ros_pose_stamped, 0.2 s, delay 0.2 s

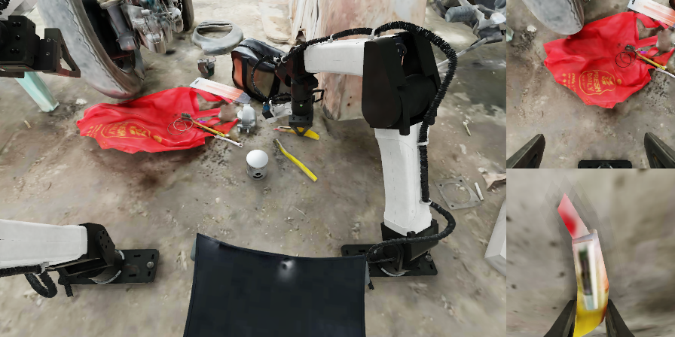R 395 -165 14, -1 -16 -99, 98 -19 2, 28. L 268 352 312, 47 -1 -88, 0 -100 1, 94. Camera -94 4 560, 53 -2 -84, -2 -100 1
right_pose: {position: {x: 0.3949, y: -0.1653, z: 0.0142}, orientation: {x: 0.770, y: 0.633, z: -0.055, w: 0.060}}
right_gripper: {position: 0.0279}
left_pose: {position: {x: 0.2681, y: 0.3519, z: 0.3123}, orientation: {x: 0.970, y: 0.000, z: 0.241, w: 0.003}}
left_gripper: {position: 0.0940}

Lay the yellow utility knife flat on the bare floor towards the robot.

right_pose: {position: {x: 0.3301, y: -0.0953, z: 0.0922}, orientation: {x: 0.811, y: 0.582, z: -0.034, w: 0.058}}
right_gripper: {position: 0.0000}
